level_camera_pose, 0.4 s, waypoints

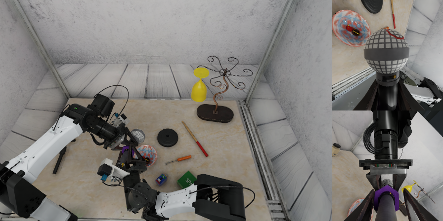R -146 615 344, -26 -16 95, 70 -71 7, 60. L -135 637 381, 71 69 -10, 70 -71 9, 31. Camera 895, 0 75 66, 100 1 0
R464654336474484595570429507060 L466659345571569490570429509031

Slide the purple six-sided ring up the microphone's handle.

R464653336474484595570429507060 L463656358572569491570429508017
